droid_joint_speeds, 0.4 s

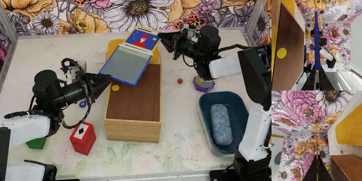R joints 13 106 55 51 -37 91, 465 -89 220, 64 77 -2, -3 0 -100, 3. L joints -15 68 19 48 50 -89, 266 100 227, 42 -91 0, 0 0 100, 7. Camera -240 47 813, 61 -4 -79, -6 -100 0

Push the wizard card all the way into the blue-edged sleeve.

[0.04, -0.06, -0.07, -0.01, 0.02, 0.00, 1.00, 0.00, 0.00, 0.00, 0.00, 0.00, 0.00, 1.00]
